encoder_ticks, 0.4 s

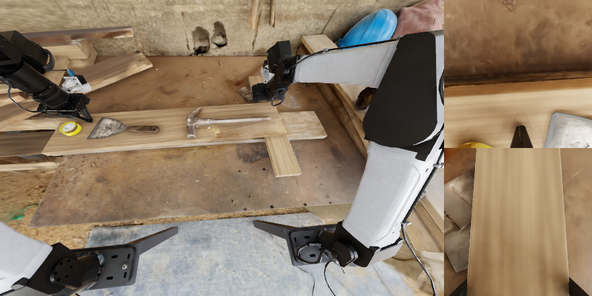R joints 9 131 98 -26 9 5, 550 -244 33, 51 -6 -86, 0 -100 8, 80. L joints 15 127 106 -66 1 17, 428 425 70, 6 1 -100, -3 -100 -1, 0. Camera 103 -7 451, 44 -7 -90, -8 -100 4
2153,3541,3162,1747,2145,2109,80,2222,3489,3255,1298,2056,2241,0

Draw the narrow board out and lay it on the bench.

2110,3518,3145,1756,2175,2036,39,2226,3527,3243,1300,2053,2241,0
